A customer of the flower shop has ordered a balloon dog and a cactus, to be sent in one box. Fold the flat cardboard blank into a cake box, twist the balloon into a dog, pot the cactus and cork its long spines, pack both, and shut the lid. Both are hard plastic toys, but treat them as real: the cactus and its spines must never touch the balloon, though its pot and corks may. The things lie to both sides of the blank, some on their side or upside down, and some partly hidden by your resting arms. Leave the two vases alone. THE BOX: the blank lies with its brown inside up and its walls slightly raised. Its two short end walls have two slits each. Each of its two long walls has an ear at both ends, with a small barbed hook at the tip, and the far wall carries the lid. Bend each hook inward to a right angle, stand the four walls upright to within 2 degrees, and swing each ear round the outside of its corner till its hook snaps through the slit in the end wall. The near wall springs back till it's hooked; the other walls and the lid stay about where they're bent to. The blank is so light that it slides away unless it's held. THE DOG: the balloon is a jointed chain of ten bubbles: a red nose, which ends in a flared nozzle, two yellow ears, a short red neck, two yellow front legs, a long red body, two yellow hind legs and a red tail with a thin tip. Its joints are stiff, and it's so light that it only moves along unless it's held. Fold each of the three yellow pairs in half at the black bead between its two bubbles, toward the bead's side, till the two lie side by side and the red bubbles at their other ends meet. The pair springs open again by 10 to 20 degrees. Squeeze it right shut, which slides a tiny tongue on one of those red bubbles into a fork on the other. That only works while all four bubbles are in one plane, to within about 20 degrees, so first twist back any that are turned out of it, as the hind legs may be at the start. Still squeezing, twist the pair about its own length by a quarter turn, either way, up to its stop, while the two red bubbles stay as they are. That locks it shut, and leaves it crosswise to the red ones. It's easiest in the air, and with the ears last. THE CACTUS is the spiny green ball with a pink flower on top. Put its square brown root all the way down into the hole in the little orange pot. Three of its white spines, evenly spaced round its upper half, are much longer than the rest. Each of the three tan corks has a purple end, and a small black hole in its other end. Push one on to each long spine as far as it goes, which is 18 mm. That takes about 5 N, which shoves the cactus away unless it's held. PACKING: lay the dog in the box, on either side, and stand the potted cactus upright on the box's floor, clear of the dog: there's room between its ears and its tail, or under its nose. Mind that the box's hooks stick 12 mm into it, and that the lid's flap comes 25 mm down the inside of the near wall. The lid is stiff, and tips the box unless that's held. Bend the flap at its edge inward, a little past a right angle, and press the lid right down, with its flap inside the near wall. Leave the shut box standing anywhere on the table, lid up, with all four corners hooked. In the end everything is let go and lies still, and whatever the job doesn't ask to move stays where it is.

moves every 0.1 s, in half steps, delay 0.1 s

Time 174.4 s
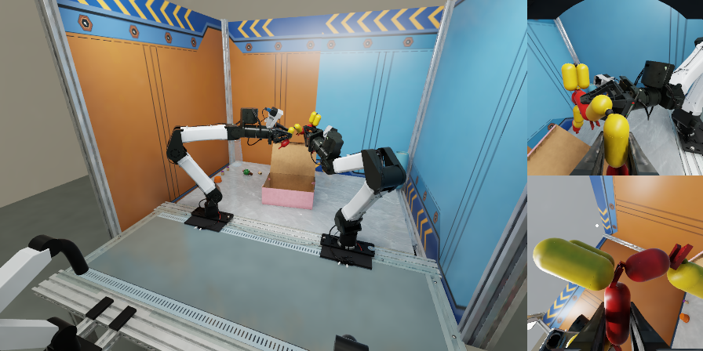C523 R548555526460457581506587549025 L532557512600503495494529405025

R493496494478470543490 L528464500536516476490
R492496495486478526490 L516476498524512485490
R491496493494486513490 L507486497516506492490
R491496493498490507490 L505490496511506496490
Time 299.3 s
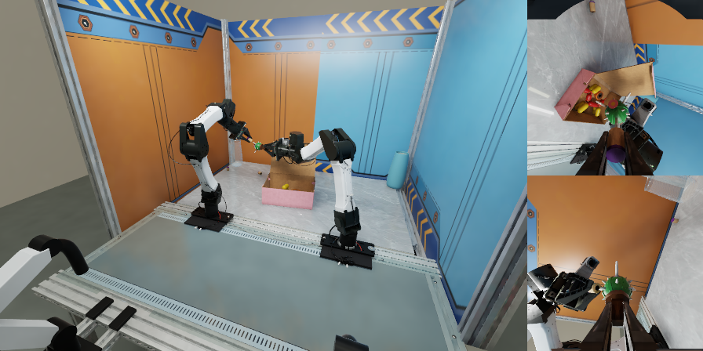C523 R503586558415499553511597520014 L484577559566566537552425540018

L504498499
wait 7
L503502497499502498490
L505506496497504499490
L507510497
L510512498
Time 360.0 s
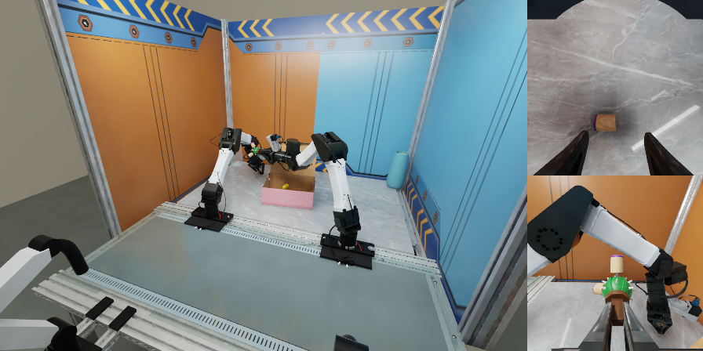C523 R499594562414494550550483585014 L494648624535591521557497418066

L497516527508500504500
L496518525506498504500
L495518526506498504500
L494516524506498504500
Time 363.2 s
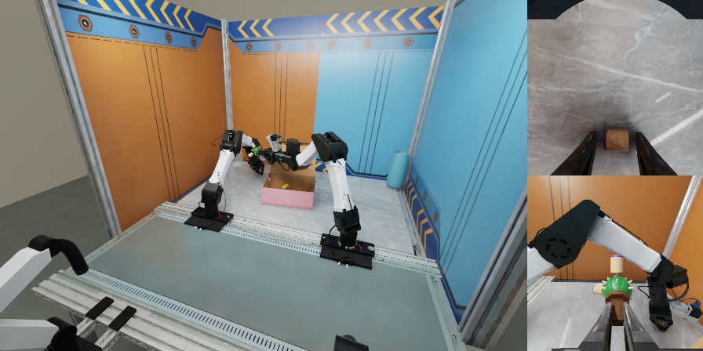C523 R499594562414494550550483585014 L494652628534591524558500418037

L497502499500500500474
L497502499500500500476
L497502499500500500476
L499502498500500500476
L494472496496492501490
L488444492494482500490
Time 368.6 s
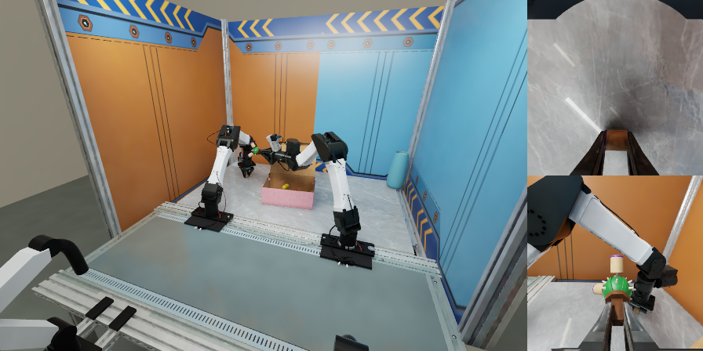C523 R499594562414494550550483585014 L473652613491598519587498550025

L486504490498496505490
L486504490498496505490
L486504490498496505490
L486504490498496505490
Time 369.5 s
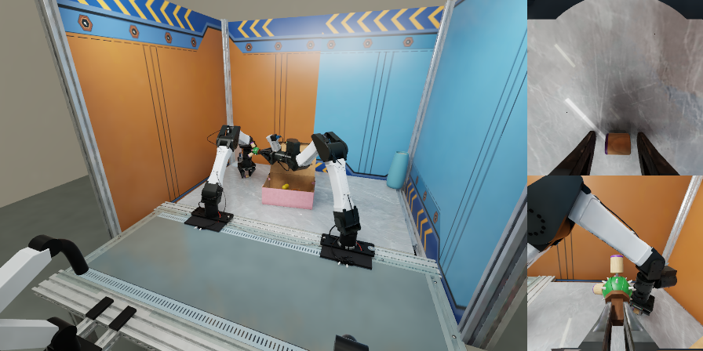C523 R499594562414494550550483585014 L473652613490598519586499551049

L492500495
L486466492496506501500
L481430490496514501500
L482436492497544493500
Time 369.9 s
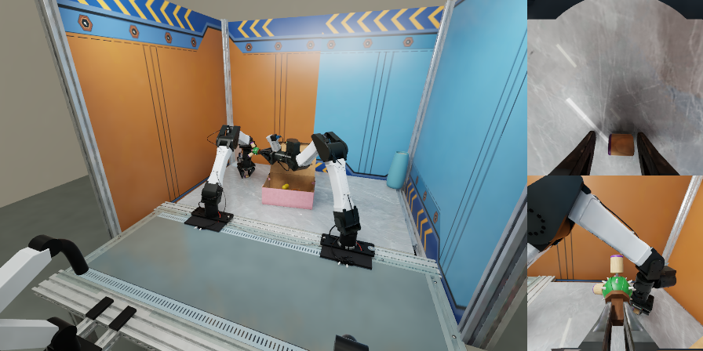C523 R499594562414494550550483585014 L471652613489598518586501551049

L491442499504572482500
L504452505514592474500
L514466508518604470500
L525470514529610468500
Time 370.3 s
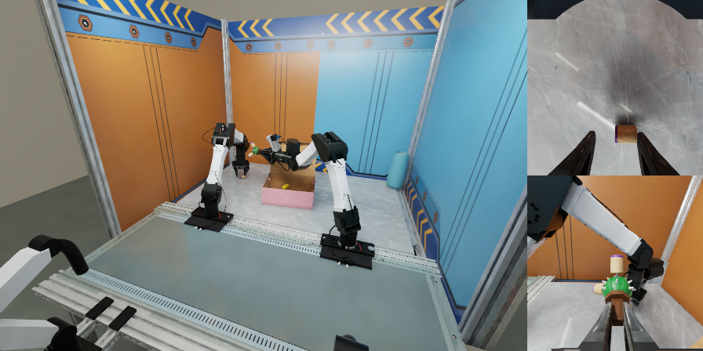C523 R499594562414494550550483585014 L464649609497599515596499527049

L529464521537614467500
L530454523548614467500
L531444527556614468500
L531438525566612471500
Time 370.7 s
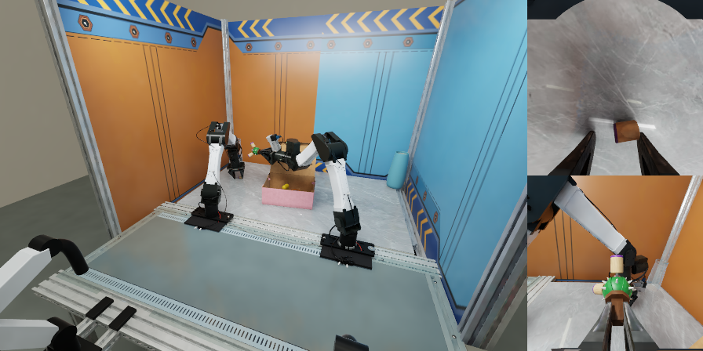C523 R499594562414494550550483585014 L461651606518597518597486479049

L530434523573610473500
L529432519581608476500
L529426519585606477500
L531428527571580480500
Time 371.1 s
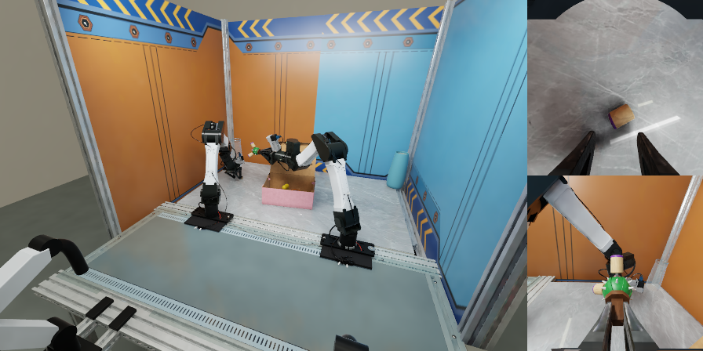C523 R499594562414494550550483585014 L458650604538589526575486436049

L535432532554556484500
L538438533539536485500
L535444525529524487500
L534446522525518486500
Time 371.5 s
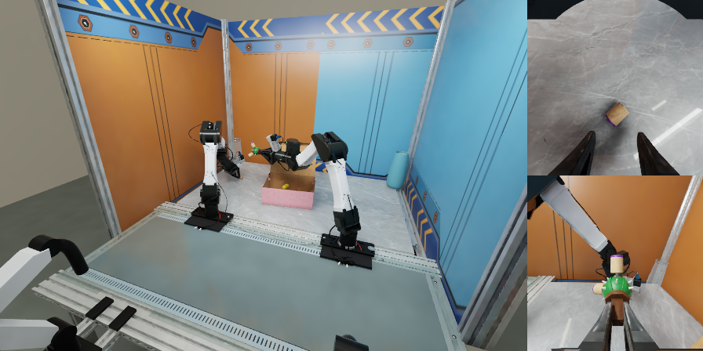C523 R499594562414494550550483585014 L458648605547583530558496419049

L531448520521514488500
L531448520520512486500
L530448518518512487500
L529448519518512487500
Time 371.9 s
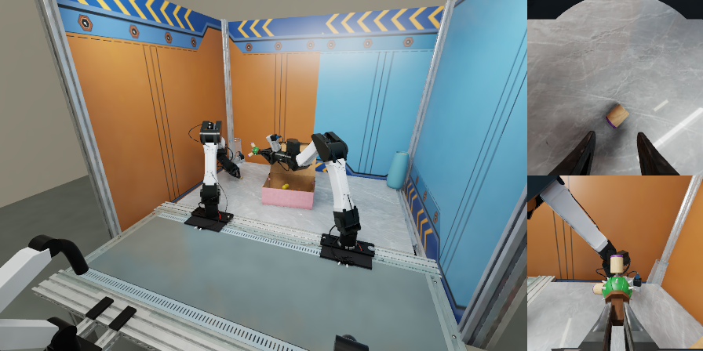C523 R499594562414494550550483585014 L459648606548582531557498418049

L529450519518512487500
L530450518518512487500
L530450518518512487500
L530450518518512487500
L529450519518512487500
L530450518518512487500
L526454518517510487500
L523460515515508490500
L520462514514508491500
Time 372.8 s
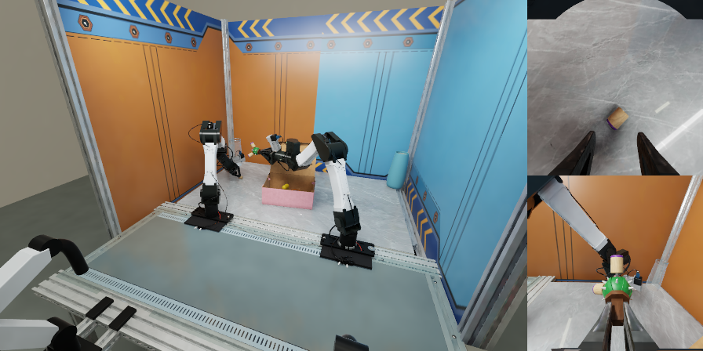C523 R499594562414494550550483585014 L459646607550581532556499417049

L520464514514508491500
L519466512512508491500
L519466512511508489500
L519466512511508489500
L519466512512508491500
L521466511512508491500
L521466511512508491500
L519466512512508491500
L519466512512508491500
L519466512512508491500
L519466512512508491500
L518466513512508491500
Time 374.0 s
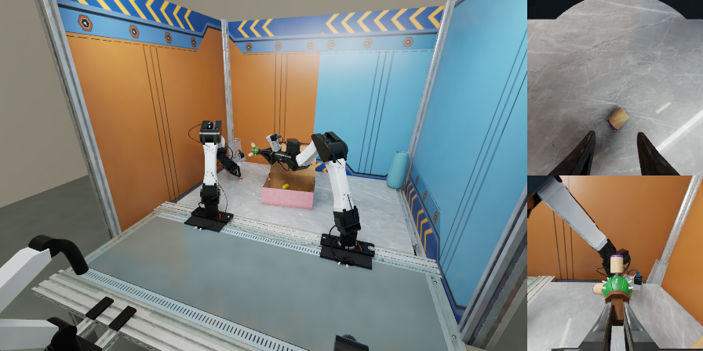C523 R499594562414494550550483585014 L460646607550580533556500417049

L518470513510506492500
L513476512508504493500
L511480511507504495500
L511482511507504495500
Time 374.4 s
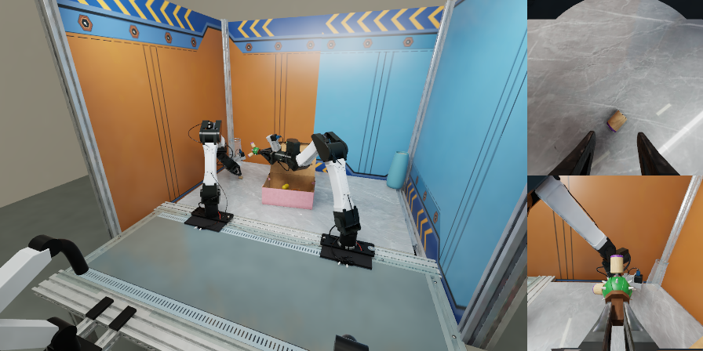C523 R499594562414494550550483585014 L460644607552578534554500416049

L509482512507504495500
L509482512507502495500
L509482512506502498500
L509484512506502498500
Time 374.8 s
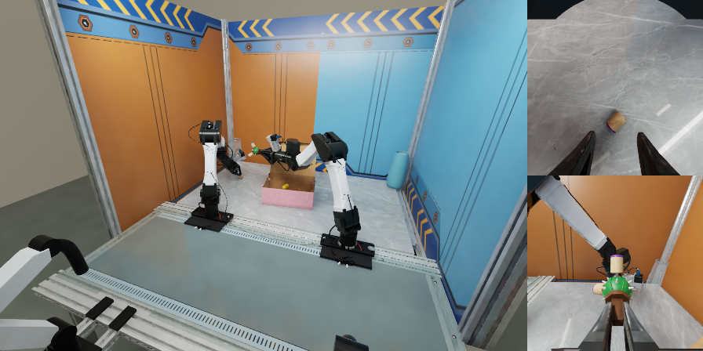C523 R499594562414494550550483585014 L461644607553578534554500416049

L508484510506502498500
L508484510506502498500
L508484510506502498500
L508484510506502498500
L508484510506502498500
L506484511505502496500
L506486511
L504488509
L502492506
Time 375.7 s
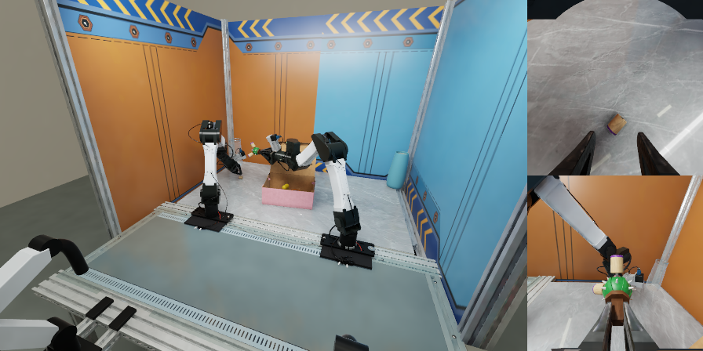C523 R499594562414494550550483585014 L461643608554577534553501415049

L502494506
L500494506
L500494506
L500494506
L500494504
L496500506501514504509
L490506508500528506509
L485514506497540510505
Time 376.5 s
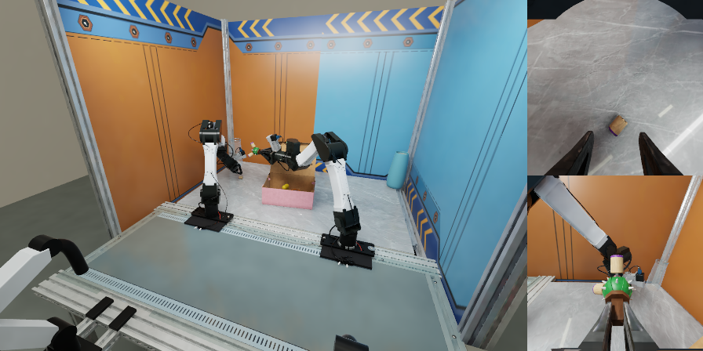C523 R499594562414494550550483585014 L462640609554576535550504414056

L484540491488546509500
L479560472480548510500
L479562461477548507500
L482552458479550501500
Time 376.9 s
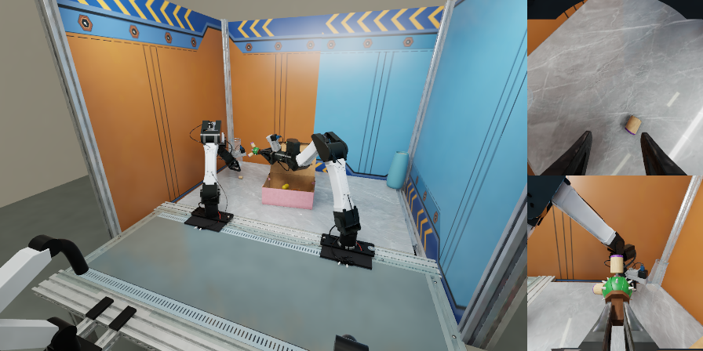C523 R499594562414494550550483585014 L460639614557578526531510405058

L483546455480552499500
L493554453482546496500
L503562452481538494500
L509558450478526493500
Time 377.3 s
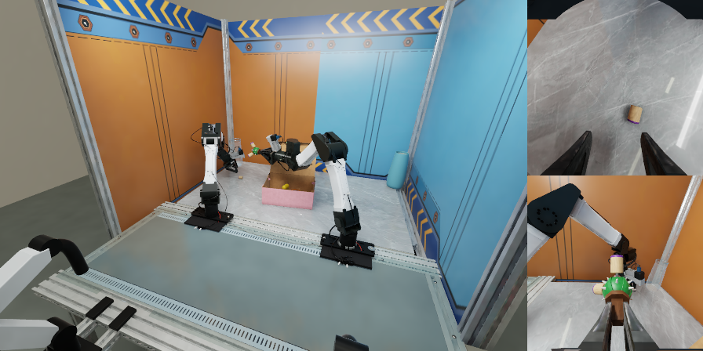C523 R499594562414494550550483585014 L457640615559579515510512401058

L512556459479516495500
L514550469481508494500
L515548473483504496500
L516552475482502496500
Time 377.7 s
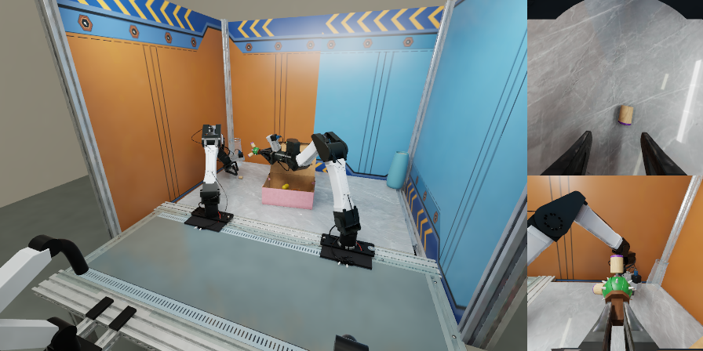C523 R499594562414494550550483585014 L458644612560579508500510400058

L518556474482502496500
L517560472479500495500
L514564469479500495500
L511560468477498496500
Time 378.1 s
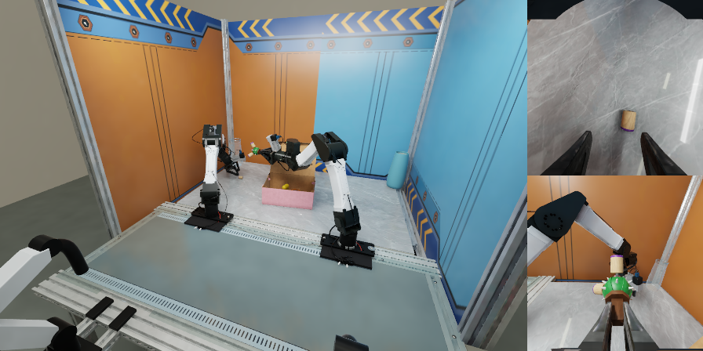C523 R499594562414494550550483585014 L460645613561579509498512401058

L507556467477498496500
L508550469477498496500
L505550468477498496500
L505550468477498496500
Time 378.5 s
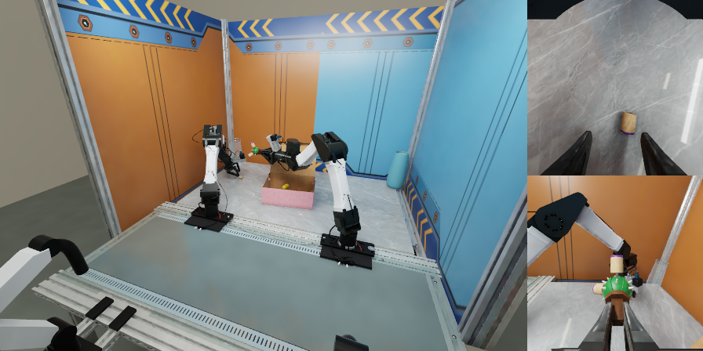C523 R499594562414494550550483585014 L460646613561579509498512401058

L505550468477498496500
L505550468477498496500
L507550467477498496500
L506544470480498497500
L502524478487498499500
L503508486491500499500
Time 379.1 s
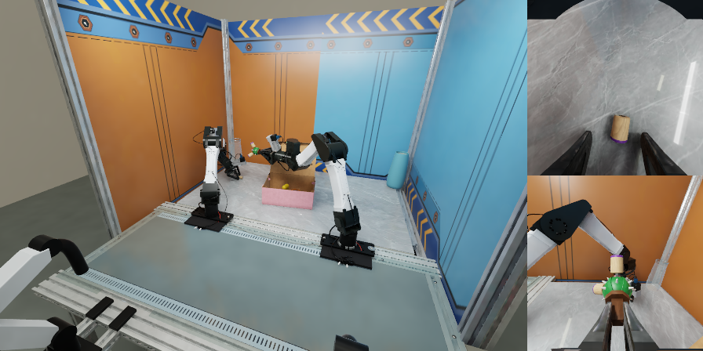C523 R499594562414494550550483585014 L461651610561579504499506400058

L502506489493500498500
L502504489493500498500
L502504489493500498500
L503504490493500498500
L502506489493500498500
L502504489493500498500
L502504489493500498500
L502506489493500498500
L502504489493500498500
L502506489493500498500
L502506489493500498500
L502506489493500498500
L500506489493500498500
L500506489494500500500
L501506491494500500500
L501506491494500500500
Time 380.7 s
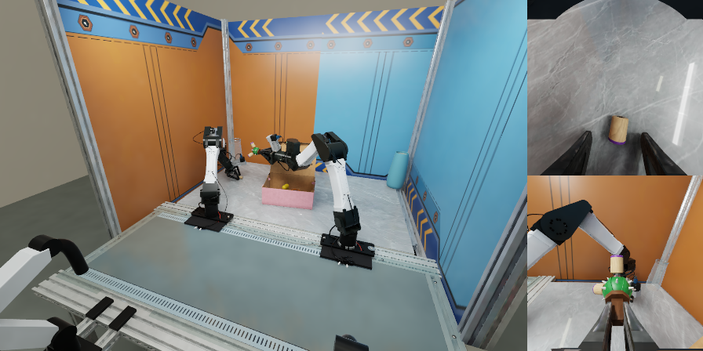C523 R499594562414494550550483585014 L461651610562578503499505400058

L501506491494500500500
L501506491494500500500
L501506491
L501506491
L500504494
L500504496
L500504496
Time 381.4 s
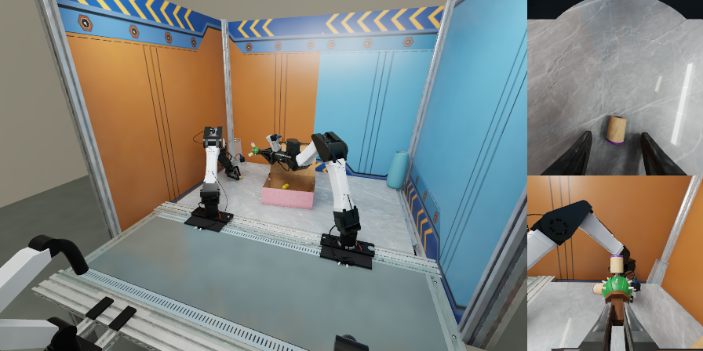C523 R499594562414494550550483585014 L461652609562578502499504400058

L500504496
L501502497
L500504496
L500502496
L499502496
L499502496
L501502497
L499502498
L499502498
L499504498
L499502498
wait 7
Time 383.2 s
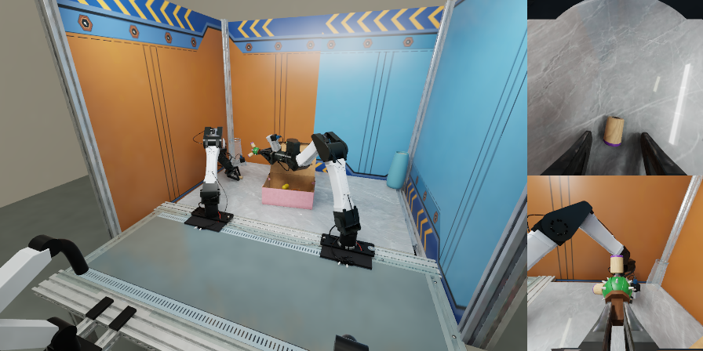C523 R499594562414494550550483585014 L461652609562578501499502400058

hold
L503496501
L504492500
L504494500
L504496500
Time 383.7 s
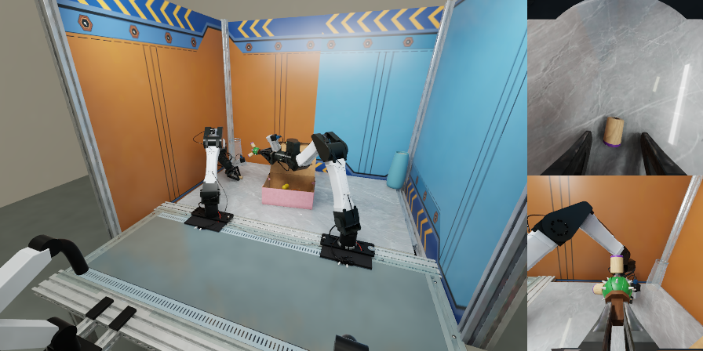C523 R499594562414494550550483585014 L461652609562578501499502400058

L503496501
hold
L501496502
hold
L501496502
L499496503
L499496503
L499496503
L499496503
L499496503
L499496503
L499496503
L499496503
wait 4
L498498501502500499460
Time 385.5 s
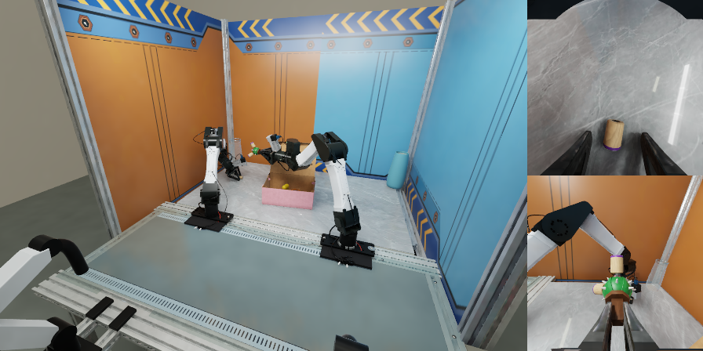C523 R499594562414494550550483585014 L462652609562578501499502400058

L498498501502500499460
L500498500500500500462
L499498498500500500481
L499498498500500500483
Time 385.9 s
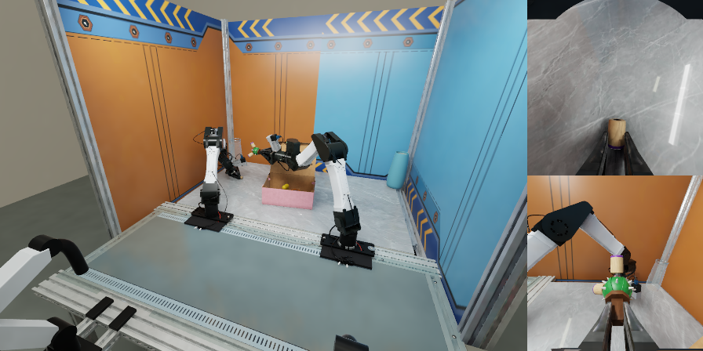C523 R499594562414494550550483585014 L462652609562578501499502400018

L499498498500500500483
L499498498500500500483
R498472460488492513490 L488454492
R498444420474484527490 L477412485
R497414384465476539490 L490380457500504494490
R494382365464472548490 L505362434501506491490
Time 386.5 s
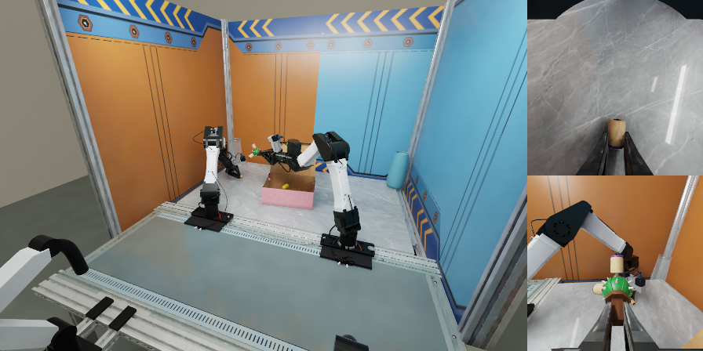C523 R500594557413495549550494587014 L462648607562578500499501400018

R497374362464470552490 L526372405499510485490
R507388365460470551490 L544394383491512482490
R528406374454470549490 L552412376488512479490
R545414381452470548490 L557418378488514479490
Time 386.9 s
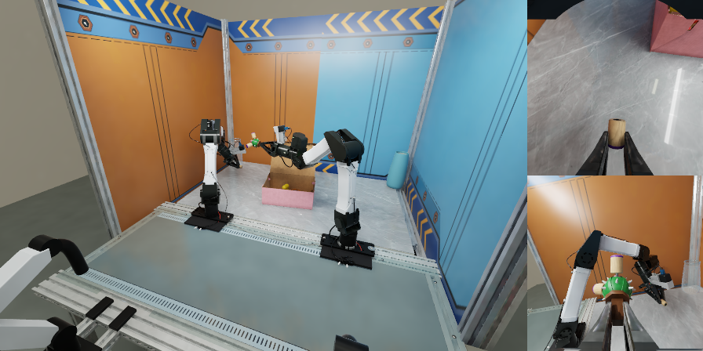C523 R500575536410480540536520591014 L464628596565576500496504400018

R568420391452470548490 L560414381490514478490
R583424396454470547490 L559408384492512478490
R595430407455470545490 L556408383489512476490
R602436413454472543490 L556410381489510476490
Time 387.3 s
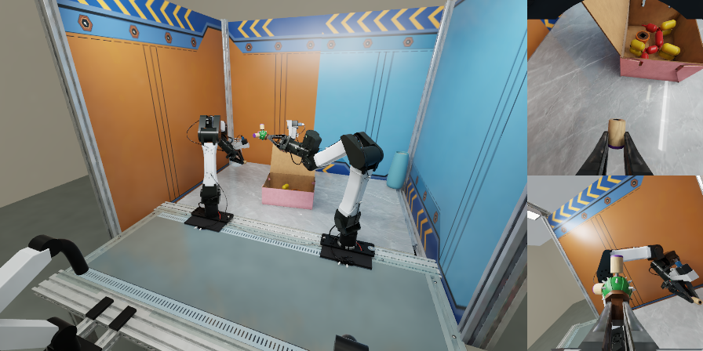C523 R511562518412467534516546588014 L472614579571571494489503401018

R602440413454470543490 L556412383487510477490
R602444413453468541490 L556414381485510478490
R601448415452468542490 L556412383485510478490
R599450418451468540490 L555414383482508479490
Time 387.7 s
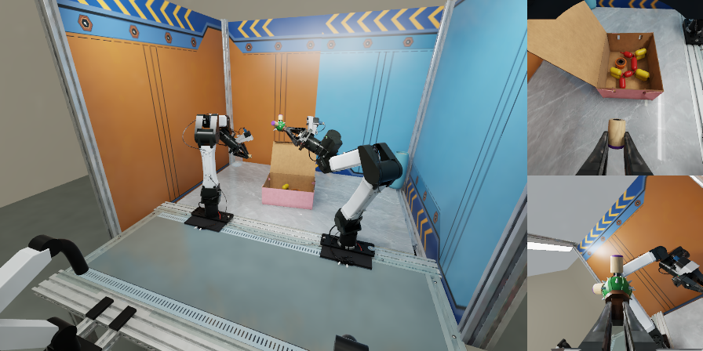C523 R530551504417453531495562579014 L481600562576564489482505402018

R561472447459472528490 L553414384481508477490
R526494479470480516490 L551414387479506478490
R499516509474484505490 L552414389480506480490
R493526522477492500490 L553414390480506480490
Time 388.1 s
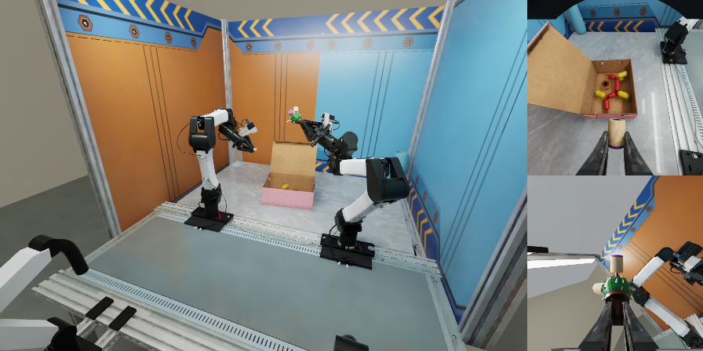C523 R541542493422445528478568570014 L489586544580557483476506403018

R493524522483496500490 L552412395480506480490
R495522521487498499490 L551408402482506481490
R495522521487500499490 L554402409486506480490
R497522520487500500490 L557398412488504479490
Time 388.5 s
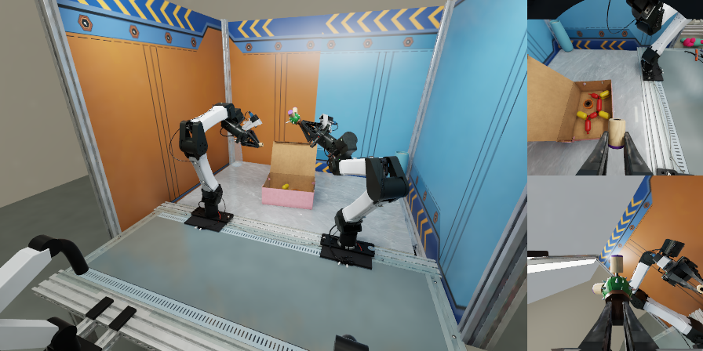C523 R540543494421445528475570567014 L497574525582550474469501405018

R497522520489500500490 L558398416490502478490
R497522520489502500490 L560398422490500480490
R495520521489502500490 L567412458495492487490
R495520521489502498490 L576428491496484491490
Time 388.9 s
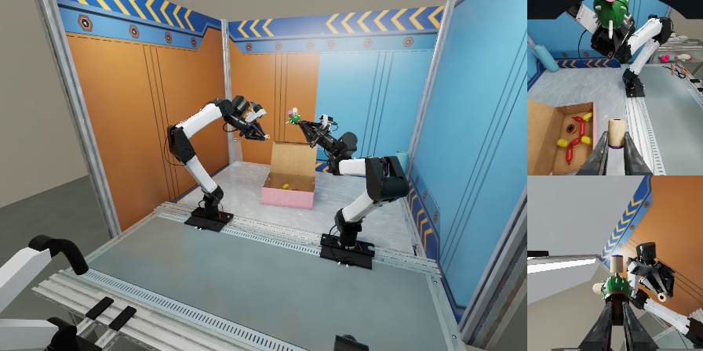C523 R540543494421445528475570567014 L504560505583541462459500409018

R498520522489502498490 L563454521500480494490
R498520522489502498490 L548474536501480497490
R498520522489502498490 L530484536505484496490
R495520521489502500490 L523482528508488493490
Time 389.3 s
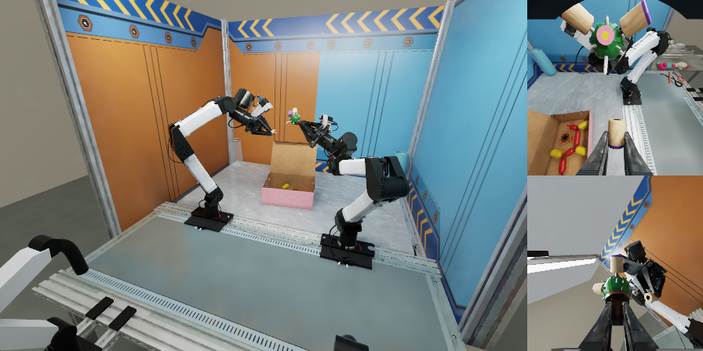C523 R540543494421445528475570567014 L510555502584540463461496408018

R495520521489502500490 L519482523509492490490
R498520522489502500490 L519482523509492490490
R498520522489502500490 L518482521509494490490
R498520522489502500490 L516484520510494492490
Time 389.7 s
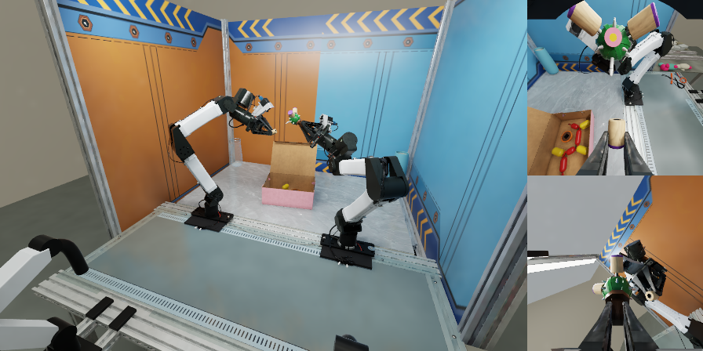C523 R540543494421445528475570567014 L510555503584540465463496407018

R496520523489502500490 L516484520510494492490
R498520522489502498490 L516484520510494492490
R498520522489502498490 L516484520508494493490
R496520523487502499490 L516484520508494493490
R496520523487502500490 L516484520508494493490
R496520523487502500490 L515484518510494492490
R498520524487502500490 L515484518510494492490
R498520524487502500490 L515486518508496493490
R498520524487502500490 L515486516506496493490
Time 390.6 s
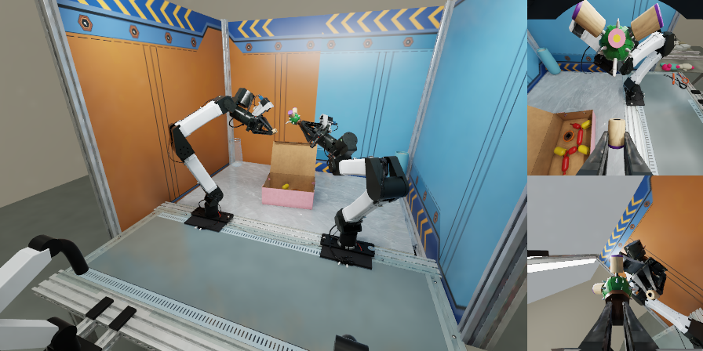C523 R540543493421445528475570567014 L511555504585540466464497407018

R498520522489502500490 L514486514506496493490
R498520522489502500490 L514486514506498493490
R497516520489502500490 L514486514506498493490
R498514518491502499490 L514486514506498493490
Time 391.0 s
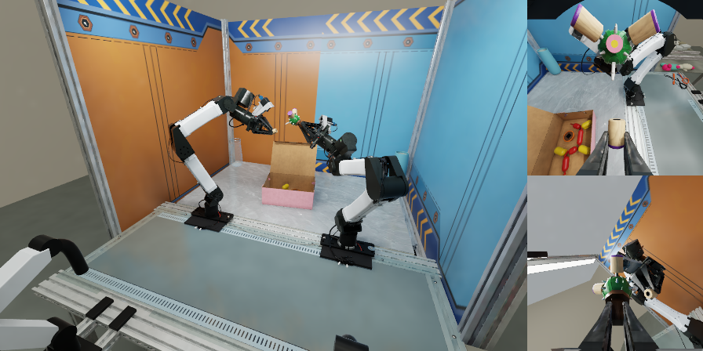C523 R540544494421446528475571566014 L511554504585540466464497407018

R498512518491502499490 L513488512506498493490
R498512518491504499490 L513488512506498493490
R498512518491502499490 L511490511506498493490
R498512518491502499490 L510490509506498493490
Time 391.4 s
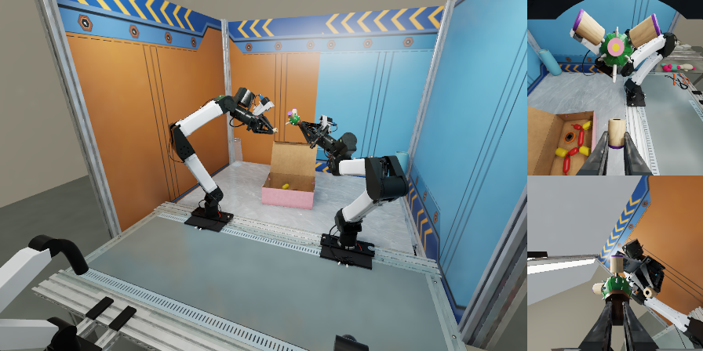C523 R540544494421446528475571565014 L511554504585540466464497407018

R500512517492504501490 L508492510505498496490
R497512516492502501490 L508492510505498496490
R499512515492502501490 L508494510505498496490
R500512517492504501490 L508494510505498496490
R500512517492504501490 L508494510505498496490
R500512517492504501490 L508494510505498496490
R500512517492504501490 L508494510505498496490
R500512517492504501490 L508494510505498496490
R499510515494502500490 L507494508
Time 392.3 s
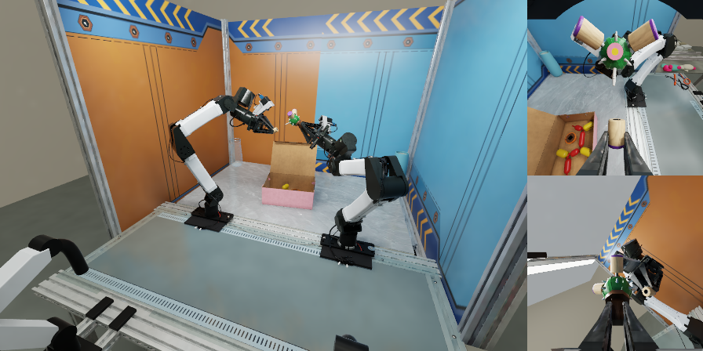C523 R540544495421446529475572565014 L512553504586539466464498407018

R500506511 L505496507
R499504509 L502496506
R500502506 L501498504
R500502506
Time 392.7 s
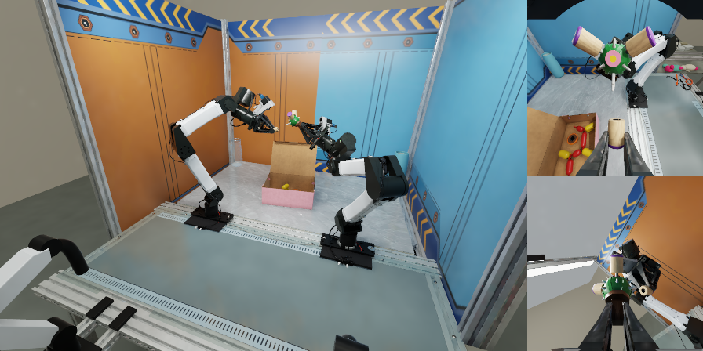C523 R540545496421447530475573563014 L512553505586539467465499406018

R500502504
hold
hold
hold
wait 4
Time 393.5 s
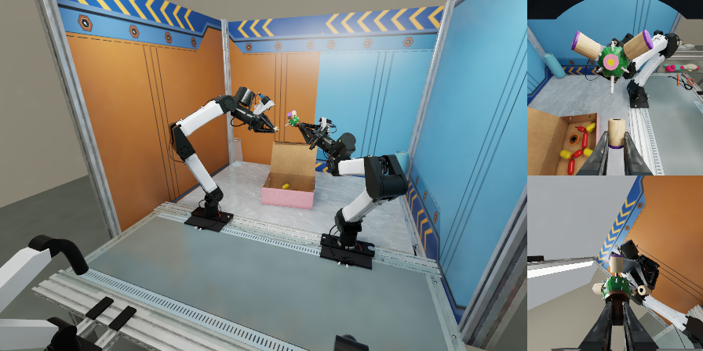C523 R540546497421447531475574563014 L513553505587539468465501406018

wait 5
L511498500
L518496504499502498490
L520494503
L517492500
L515488494
L514486491499502496490
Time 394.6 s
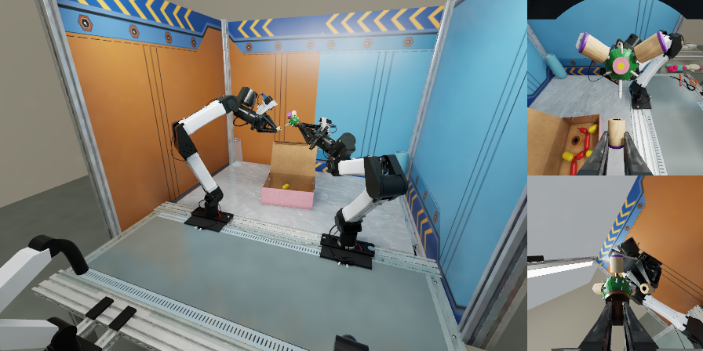C523 R540546497421447531476574563014 L515553507587538468465501406018

L515488490
L517488489
L514490493
L509492495
